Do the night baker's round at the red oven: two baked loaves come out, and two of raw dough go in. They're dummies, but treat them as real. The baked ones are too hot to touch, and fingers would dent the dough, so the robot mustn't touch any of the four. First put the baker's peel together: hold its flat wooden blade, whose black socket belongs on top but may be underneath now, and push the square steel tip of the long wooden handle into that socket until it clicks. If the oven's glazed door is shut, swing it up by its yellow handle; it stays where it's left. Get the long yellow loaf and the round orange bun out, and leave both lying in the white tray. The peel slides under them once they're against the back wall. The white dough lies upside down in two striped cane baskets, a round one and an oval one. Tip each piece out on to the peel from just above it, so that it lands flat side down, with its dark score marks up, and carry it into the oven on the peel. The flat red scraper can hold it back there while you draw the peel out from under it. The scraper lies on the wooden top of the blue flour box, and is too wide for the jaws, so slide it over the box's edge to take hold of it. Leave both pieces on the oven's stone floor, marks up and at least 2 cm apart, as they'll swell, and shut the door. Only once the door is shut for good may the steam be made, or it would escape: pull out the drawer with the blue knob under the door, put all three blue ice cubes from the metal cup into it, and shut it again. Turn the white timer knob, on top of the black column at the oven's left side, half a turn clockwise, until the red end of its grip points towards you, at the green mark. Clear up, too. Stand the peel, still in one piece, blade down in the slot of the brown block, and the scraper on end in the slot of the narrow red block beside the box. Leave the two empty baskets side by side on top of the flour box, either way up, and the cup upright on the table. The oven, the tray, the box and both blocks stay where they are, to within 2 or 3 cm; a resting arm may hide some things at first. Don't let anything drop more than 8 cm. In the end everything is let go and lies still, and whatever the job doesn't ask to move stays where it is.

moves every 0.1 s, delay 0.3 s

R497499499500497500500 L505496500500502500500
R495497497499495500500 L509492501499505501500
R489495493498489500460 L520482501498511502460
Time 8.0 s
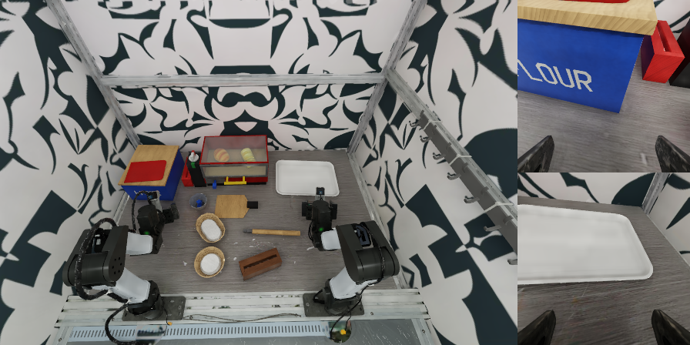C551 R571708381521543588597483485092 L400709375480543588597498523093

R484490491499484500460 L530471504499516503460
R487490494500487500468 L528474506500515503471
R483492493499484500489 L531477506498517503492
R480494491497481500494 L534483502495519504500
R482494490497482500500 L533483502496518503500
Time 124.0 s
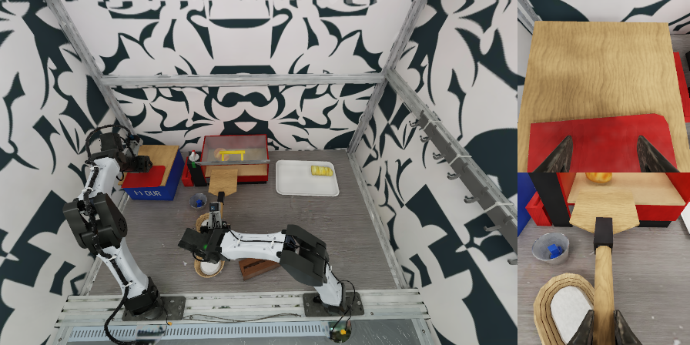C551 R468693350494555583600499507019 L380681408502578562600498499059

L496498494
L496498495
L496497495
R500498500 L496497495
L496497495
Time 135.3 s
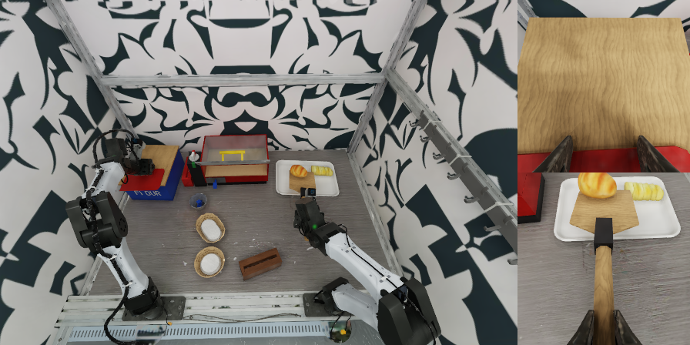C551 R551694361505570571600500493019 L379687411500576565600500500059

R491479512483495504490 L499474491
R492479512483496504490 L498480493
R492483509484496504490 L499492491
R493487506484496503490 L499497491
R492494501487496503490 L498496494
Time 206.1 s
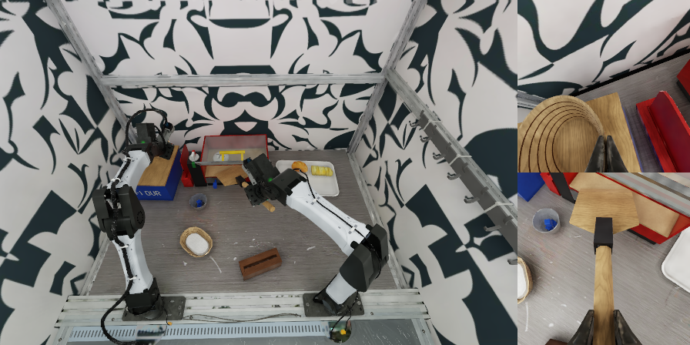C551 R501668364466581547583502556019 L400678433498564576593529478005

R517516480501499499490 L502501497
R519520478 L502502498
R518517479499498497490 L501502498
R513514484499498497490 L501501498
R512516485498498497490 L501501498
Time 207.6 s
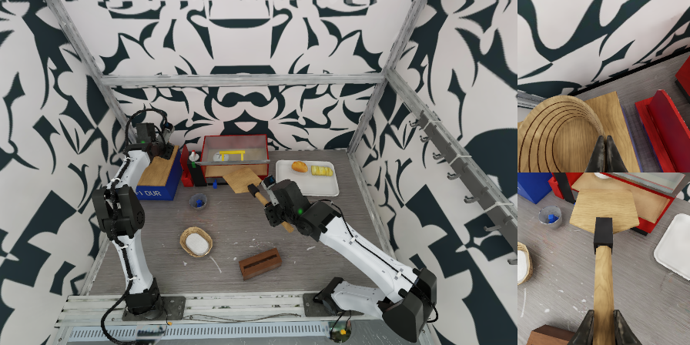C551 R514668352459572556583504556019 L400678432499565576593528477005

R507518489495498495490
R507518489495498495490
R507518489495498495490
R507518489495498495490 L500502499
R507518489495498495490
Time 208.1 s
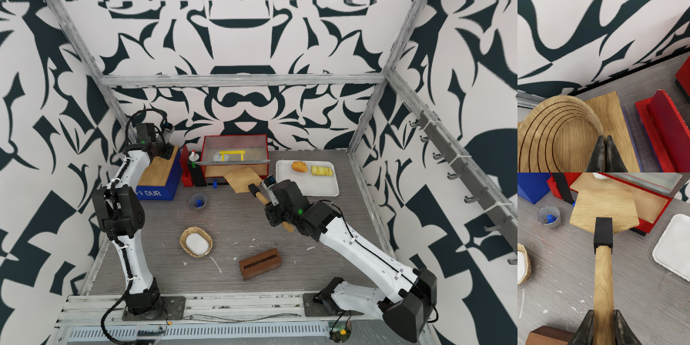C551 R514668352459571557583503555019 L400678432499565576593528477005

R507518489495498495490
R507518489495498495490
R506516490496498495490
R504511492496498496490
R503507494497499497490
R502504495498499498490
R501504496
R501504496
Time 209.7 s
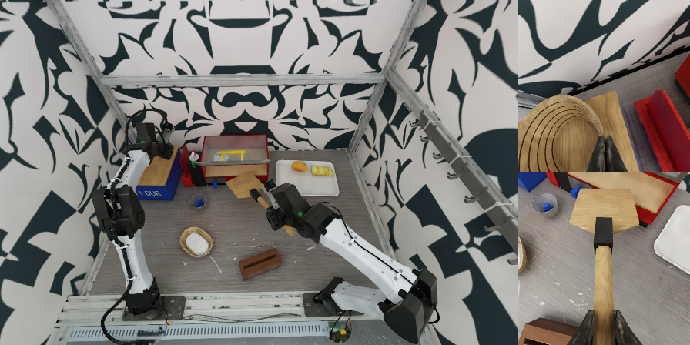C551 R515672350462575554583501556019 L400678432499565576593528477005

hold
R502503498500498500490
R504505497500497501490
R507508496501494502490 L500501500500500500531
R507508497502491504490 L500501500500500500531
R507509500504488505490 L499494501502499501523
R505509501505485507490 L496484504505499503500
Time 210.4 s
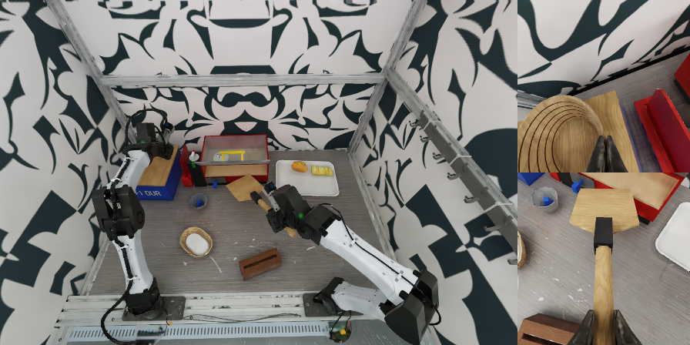C551 R516674348461576553581501558019 L401678432500566575593527476009

R501509502505483507490 L495471502507499504500
R499508503506481508490 L494460498508499504500
R496507505506480508490 L498451489509497505500
R495507505507479509490 L501442482510495505500
R493504506507480509490 L504447473511492506500
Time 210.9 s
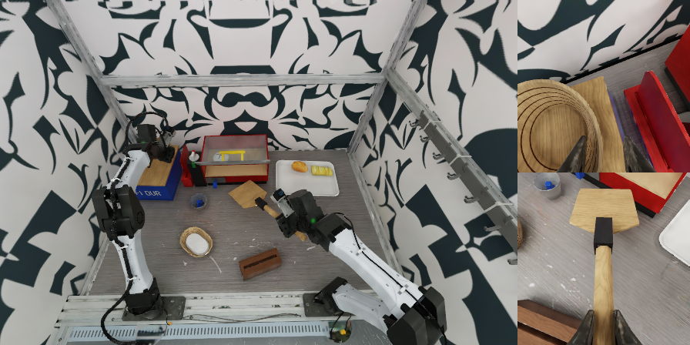C551 R523681347454574549575502567019 L402682428503572569594521474035

R491504506506480509490 L508461468509490507500
R490503506505482508490 L507477472507489507500
R490505506504483507490 L506484477507487507500
R491506505504484507490 L504487478508485507500
R492507505503485507490 L503486476508485507500
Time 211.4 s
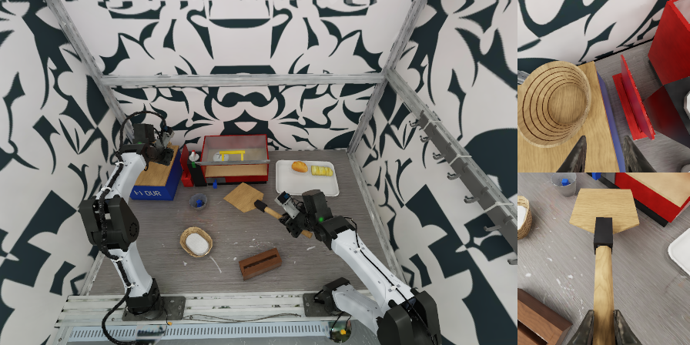C551 R526686350442569543562503578019 L407673414500574568595521477035

R492508506503485507490 L505482477510485507500
R492508506502484508490 L505479478511484507500
R492508506502484508490 L504483478510484507500
R492507507502484508490 L505487477509483507507
R491505507503484508490 L505491475508482507507
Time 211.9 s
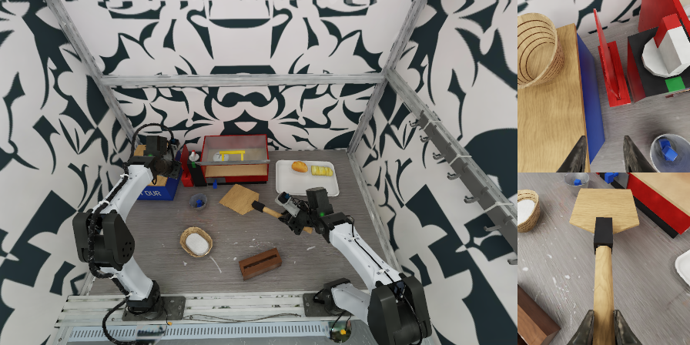C551 R525690353435566537551501586019 L415677399491578562597522486035

R490503508503485509490 L505493475507482507500
R489500511503485509490 L505494474507482506500
R489498514504485510490 L505495474507482506500
R489497515504485510490 L505497474506482506500
R490499514503485510490 L507499474506481506500
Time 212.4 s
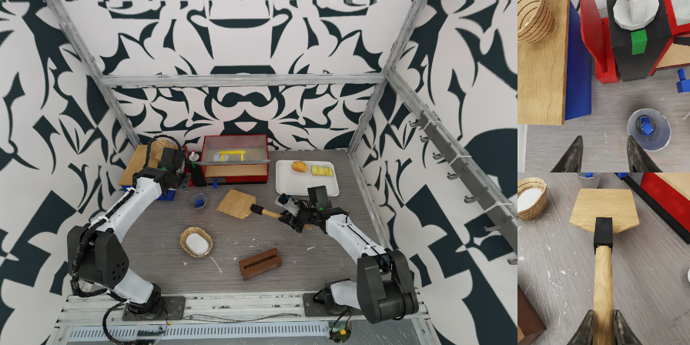C551 R525697356429564528539502592019 L424679385480579558597525499041

R489500513502485510490 L507501474505481506500
R489500512502485511490 L506502473505481506500
R489500510501486510490 L507504473505481507500
R489499509500487510490 L508507474505481507500
R490498507499489510490 L509511475504481508500
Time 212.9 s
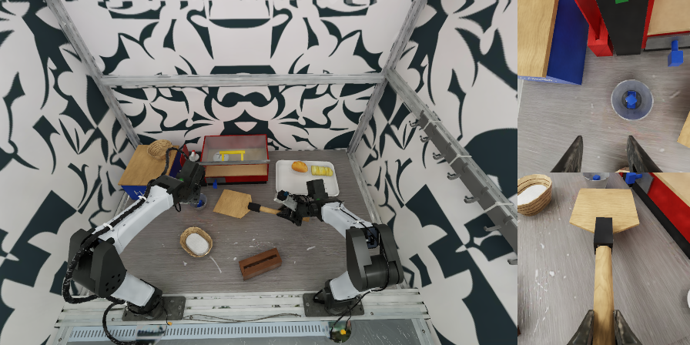C551 R524700364423560521526499597019 L433683371470581551595528512041

R492498502497491510490 L510515476503481508500
R493498497495493509490 L512516477503482508500
R494498495494494509490 L513512480504483507500
R494497494494495508490 L516510483505483506500
R495497493493496508490 L517511483505483506500
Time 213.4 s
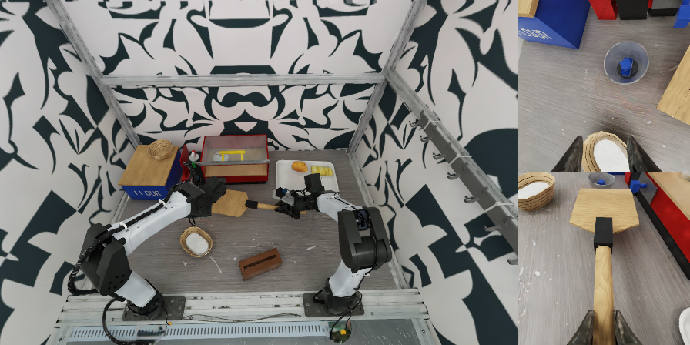C551 R521702370420557516515493599019 L442689357459582540591532527041

R495497492492496508490 L519514483504484506500
R495496492492497508490 L518516483503486505500
R495496492492497508490 L516515486503487505500
R496496492492497508490 L513513489503489504500
R496497492492497508490 L511511492502491504500
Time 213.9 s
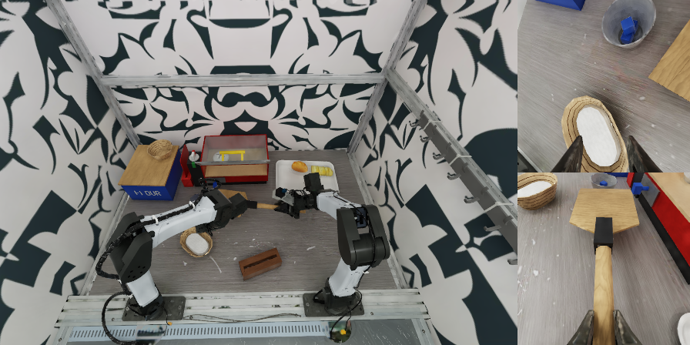C551 R521702370419557515513492599019 L451696346449581529583537543041

R496497492492497508490 L508509495502494504500
R496497492492497508490 L507507497502496504500
R495497492492498508490 L506506499502498504500
R495496492492498508490 L505506500501499505500
R496496492492498508490 L504506501501500505500
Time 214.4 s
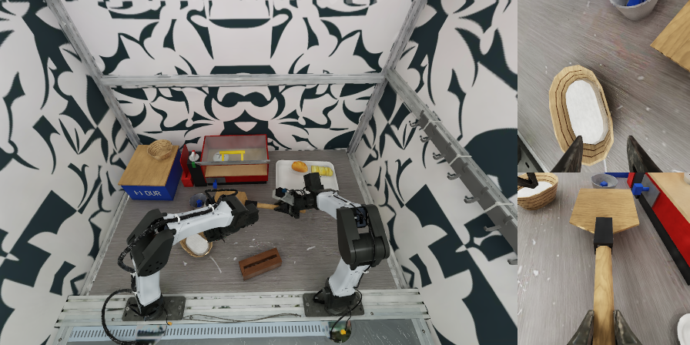C551 R521702370419556515512492599019 L457702341445581520576538554041

R496497492492498508490 L504506501501500505500
R495496492492498508490 L503506501501500505500
R496496492492498508490 L502504502501501505500
R496497492492498508490 L501503503502502505500
R496497492492498508490 L499501504502503505500
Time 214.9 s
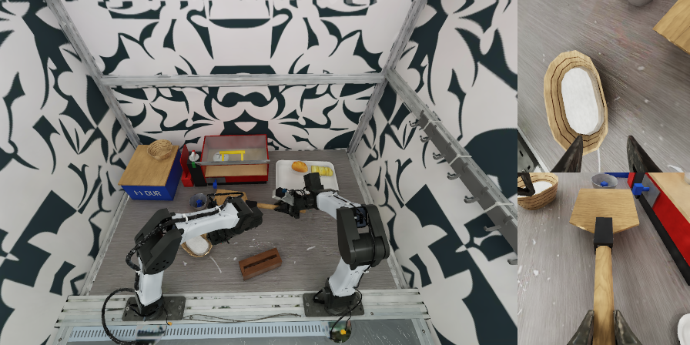C551 R521702370419556515512492599019 L460704338444581516573538557041

R496497492492498508490 L499501505502504505500
R496497492492498508490 L498501506502504505500
R496497492492498508490 L498501506502504505500
R496497492492498507490 L498501506501504505500
R496496493494498506490 L498501506501504505500
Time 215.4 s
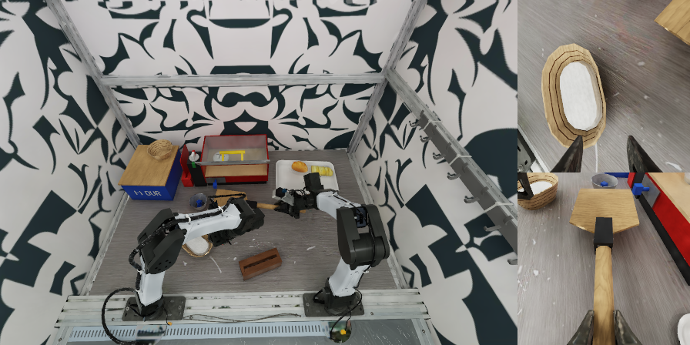C551 R521702370419556515512492599019 L461705338444581515571538559041

R496495495496498504490 L498501506501504505500
R497495497497499504490 L498501506502504505500
R497496498498499503490 L498501507502504505500
R497497498498499503490 L498500507502504505500
R497497498498499503490 L498499507502504505500
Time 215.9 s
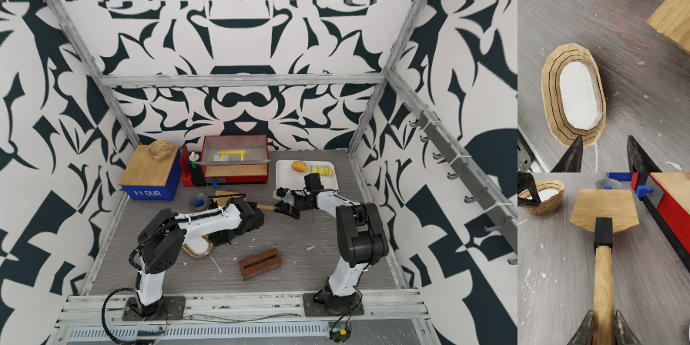C551 R521702369416554511511497599019 L461705337444582515571538559041

R497497498498499503490 L498499507502504504500
R497497498498499503490 L497499506502504504500
R497497498498499503490 L497499506502504505500
R497497498498499503490 L497499506502504505500
R498497498 L497499506502504504500
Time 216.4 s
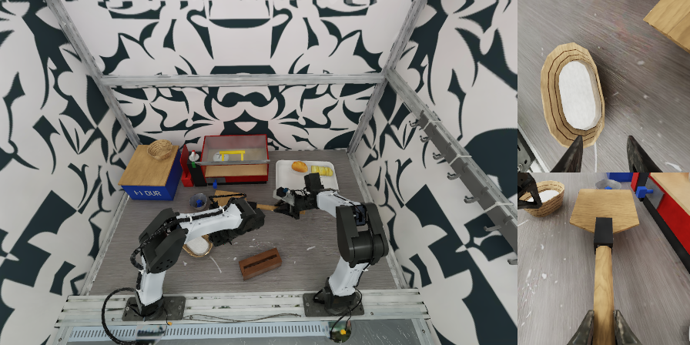C551 R521702369416554511511498599019 L461705338444581515571539559041

R499498498 L497499506502504504500
R499499498 L497499506502504504500
R500499499 L497499506502504504500
L497499506502504504500
L497499506502504504500
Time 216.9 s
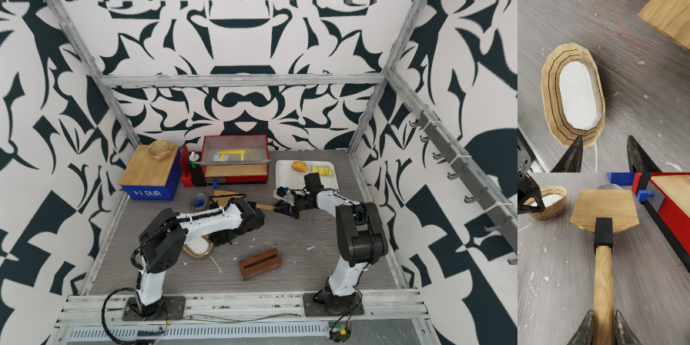C551 R520702369415552509510499599019 L461705338443581514571539558041

L497500506502504504500
L498500505502503504500
L499500503501502503500
hold
hold
hold
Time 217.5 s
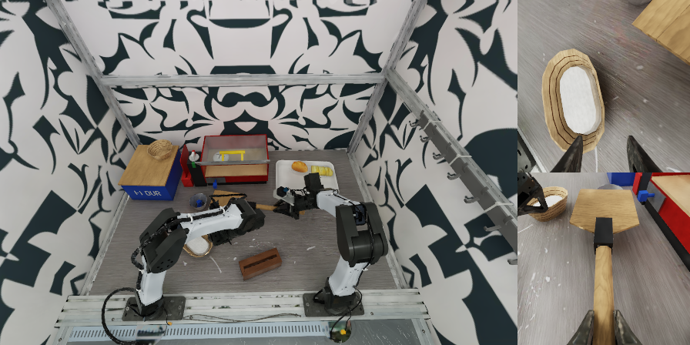C551 R520702368415552509510500599019 L461705339442580517571540558041

hold
L498502502
L497504502
L493508503
L491512504
L490514504
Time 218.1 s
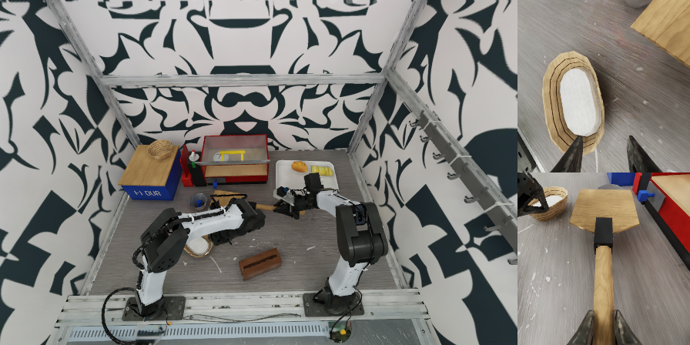C551 R520702368415552509510500599019 L460705339441579518571541557041

L492512505
L493511506501499498500
L493510506502499498500
L493509505502498498500
L494508505502499498500
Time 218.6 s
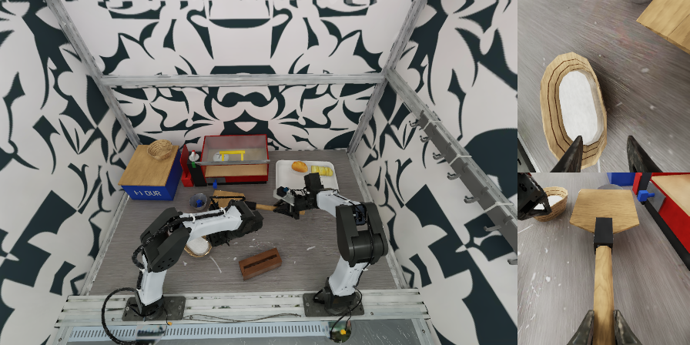C551 R520702368415552509510500599019 L458708339440578517571543555041

L496507505502499497500
L497505504502499497500
L497503503501499498500
L498501503
L498501502
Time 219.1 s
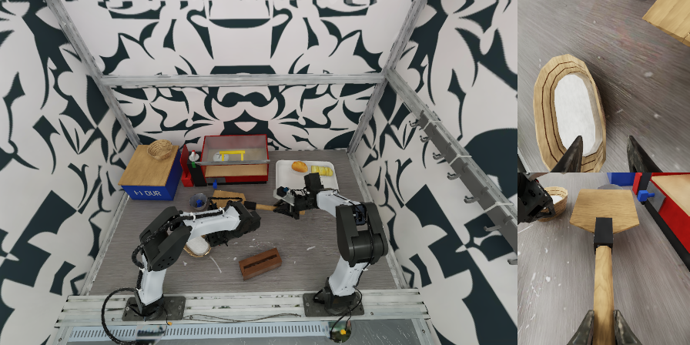C551 R520702368415552509510500599019 L456711340440578517571543556041

L498501502
L498501502
L498501502
L498501502
L498501502
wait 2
L501498501
L501497500
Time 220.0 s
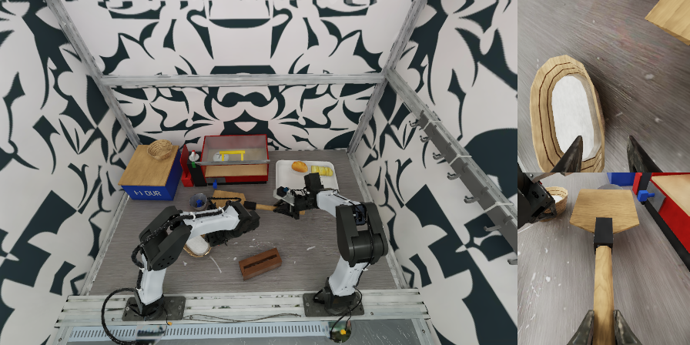C551 R520702368415552509510500599019 L455712340440578517571542556041

L500497500
L500497500
L500497500
L500497500
L500497500501500499460
L500498500501500499460
L500499500501500499480
hold
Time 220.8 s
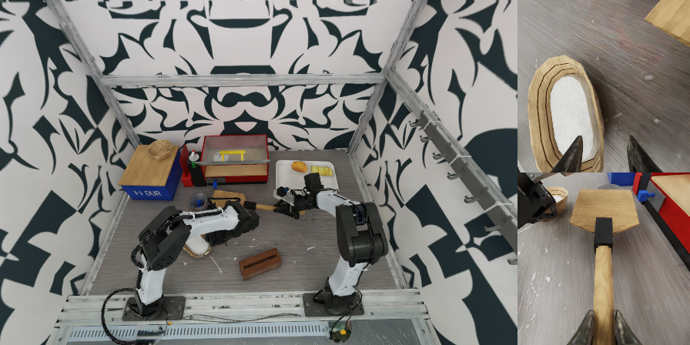C551 R520702368415552509510500599019 L456712341440578517571542557031

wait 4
L500498500
L500497500
L500488500
L500479499
L500465499
L500454499
L502450500499503500498
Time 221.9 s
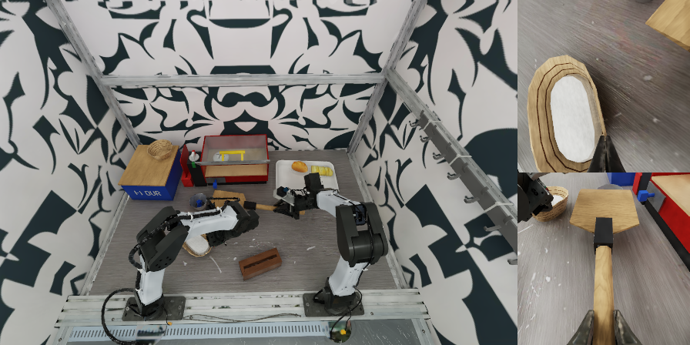C551 R520702368415552509510500599019 L456711341442579518572540557002

L503450500499506499498
L508455503500512497498
L514459507501517495498
L519464511503521493498
L525467514504524491498
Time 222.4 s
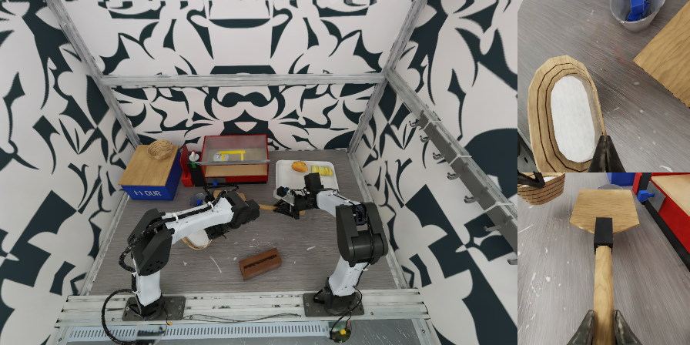C551 R520702368415552509510500599019 L458696343446581522575534557002

L530470516506525490498
L534472520507525488498
L538474521508526486498
L540475522508526485498
L542476522508526483498
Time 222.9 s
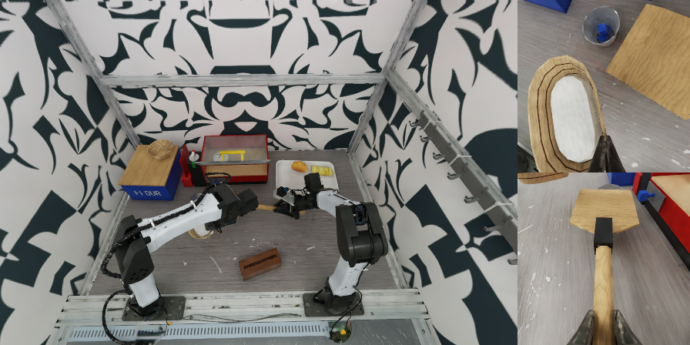C551 R520702368415552509510500599019 L463684346462586535589524539002

L543479521507526483498
L544482521507527482498
L544485522508527482498
L544486522508526481498
L545485521508525481498
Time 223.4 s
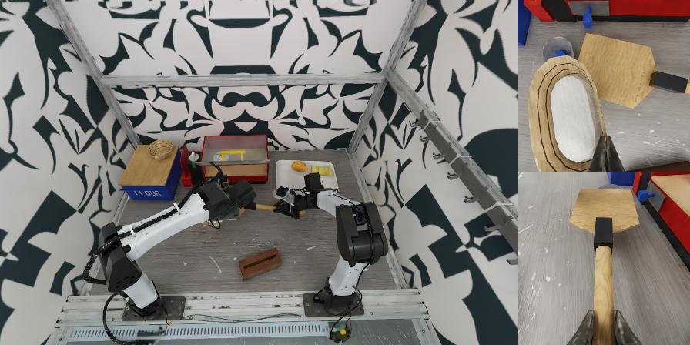C551 R520702368415552509510500599019 L473676352487586549599508512002

L541483519508521483498
L539483517508519484498
L536483515508517484498
L533483514508515485498
L531481513508513485498
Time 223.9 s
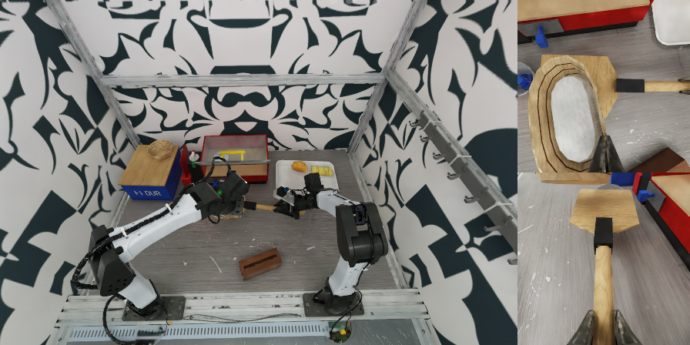C551 R520702368415552509510500599019 L482676358511585552599495487002

L529479513508511486498
L528479512508510486498
L527480512508510486498
L526481512507510486498
L524480511507508487498
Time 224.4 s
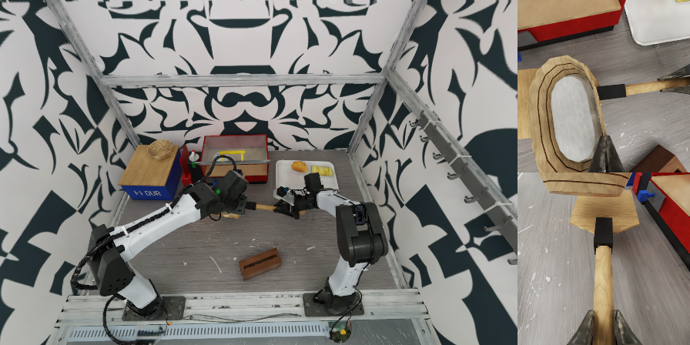C551 R520702368415552509510500599019 L487677360524583551596489474002

L522478511507507488498
L521479509507505489498
L519480509507504490498
L518481509507504490498
L517481509506504490498
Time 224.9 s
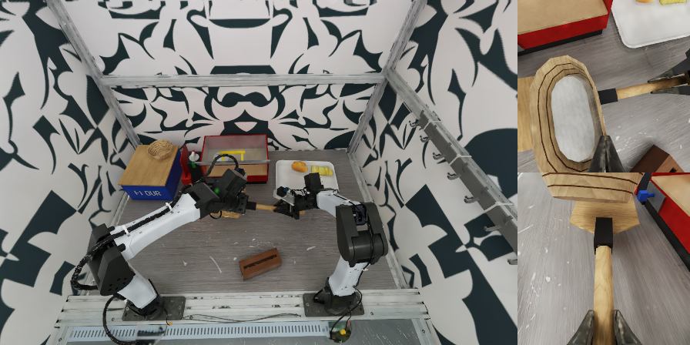C551 R520702368415552509510500599019 L489677361530581550594485468002

L517481508506503490498
L517480508506503490498
L517480508507503490498
L517480508507503490498
L517480508506503490498
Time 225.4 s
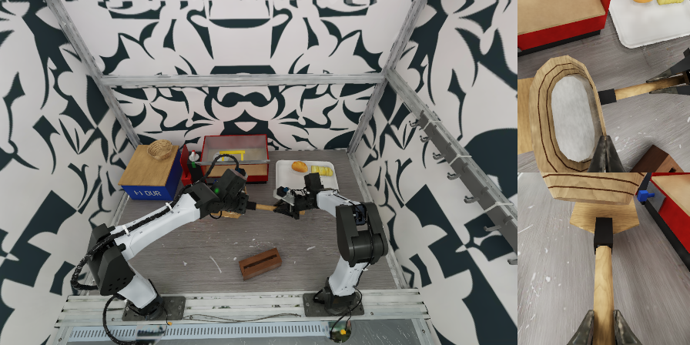C551 R520702368415552509510500599019 L489677361531581550593484467002

L517478508507503490498
L517478509507503490498
L517478509507503490498
L517478509507503490498
L500500500500500500498
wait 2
L503496503
L505494505503500497498
L505493505503500497498
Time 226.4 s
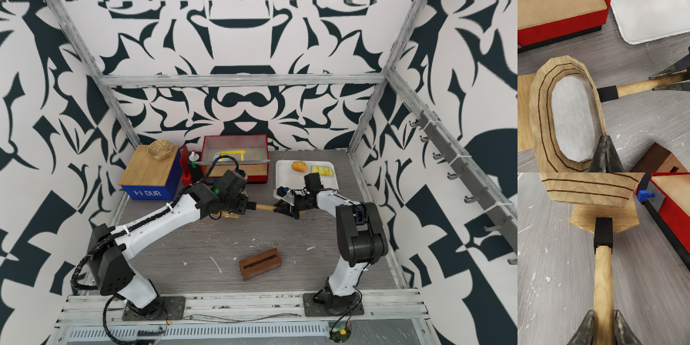C551 R520702368415552509510500599019 L489679360530582548593486467002

L505493505503500497498
L505493505503500497498
L505493505503500497498
L509489507504500495498
L512484509505501493498
L517478512507501490498
L521472514509502488498
L522472514509502488498
L521472512508503488498
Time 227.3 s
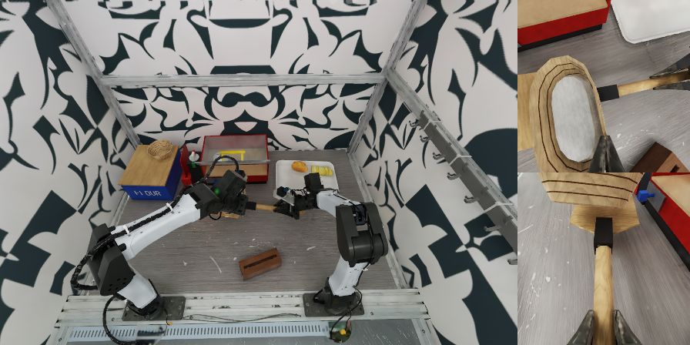C551 R520701368415552509510500599019 L489678360530582549593485467002

L517475509506503490498
L515478507505502492498
L512480506504502493498
L512481506504502493498
L511482506504502494498
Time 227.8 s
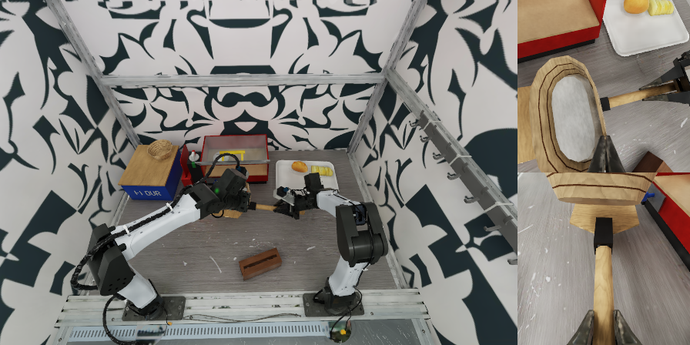C551 R520701368415552509510500599019 L492676363535577553592481466003

L511482506504502494498
L511482506504502494498
L511482506504502494498
L511482506504502494498
L511482506504502494498
L511482506504502494498
L509485505503501495498
L506492503502501497498
L503498501
